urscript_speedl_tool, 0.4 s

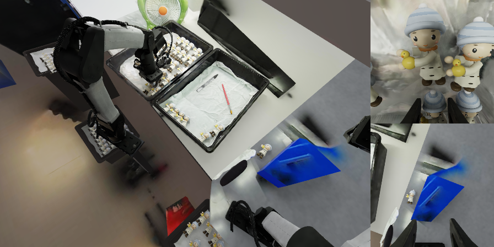R 424 401 154, 24 89 40, 85 1 -53, 43. L -150 657 525, -1 100 -1, 71 0 -71, 35. Camera 715, 0 90 43, 100 0 0

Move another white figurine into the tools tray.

speedl(in_tool([0.000, 0.000, 0.000, 0.00, 0.00, 0.00]), a=5) # right
rq_move(141) # right
speedl(in_tool([-0.036, 0.011, -0.044, -0.05, -0.16, 0.00]), a=5) # left
rq_move(144) # left
